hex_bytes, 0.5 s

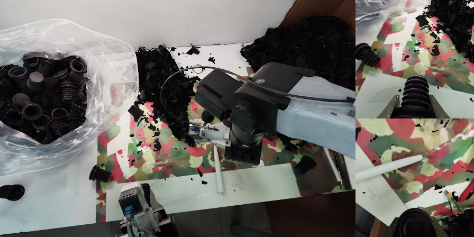R 168 467 127, 22 98 0, 23 -6 97, 35. L -50 464 14, -21 58 79, 95 -8 31, 34. Camera 541, 4 92 40, 100 -4 0

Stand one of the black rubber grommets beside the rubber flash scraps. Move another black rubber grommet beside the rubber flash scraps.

9A17847BF776C6394EC768B27FE90677243B9EBC8A
